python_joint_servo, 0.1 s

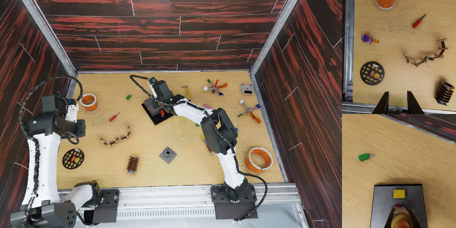R joints 38 126 96 -12 6 5, 480 46 103, 64 37 -67, 50 -86 0, 16. L joints 11 65 71 -75 2 6, 232 343 229, 37 4 -93, 8 -100 -1, 26. Camera -108 -8 936, 50 -3 -86, -3 -100 1
right.servo_j([0.665, 2.196, 1.668, -0.205, 0.096, 0.093])
right.gripper.move(0.016)
left.servo_j([0.186, 1.130, 1.247, -1.306, 0.038, 0.098])
left.gripper.move(0.026)

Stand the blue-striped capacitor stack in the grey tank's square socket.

right.servo_j([0.676, 2.196, 1.660, -0.204, 0.093, 0.091])
right.gripper.move(0.000)
left.gripper.move(0.027)
